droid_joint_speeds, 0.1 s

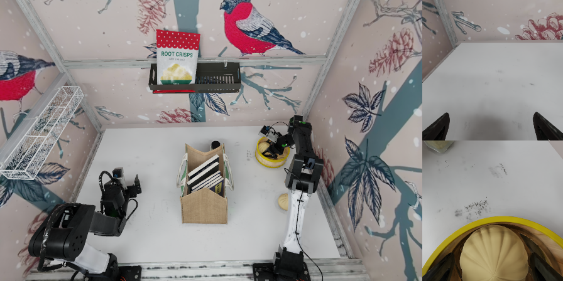R joints -15 148 137 -71 -38 -76, 535 -343 56, 26 57 -78, 90 -44 -2, 83. L joints -5 90 12 62 -13 1, 363 318 88, 95 17 -28, 15 -99 -8, 93. Camera -121 -58 912, 64 -1 -77, -2 -100 -1

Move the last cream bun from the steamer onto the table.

[0.01, -0.02, -0.11, 0.06, -0.01, 0.01, 0.10, 0.00, 0.00, 0.00, 0.00, 0.00, 0.00, 0.00]
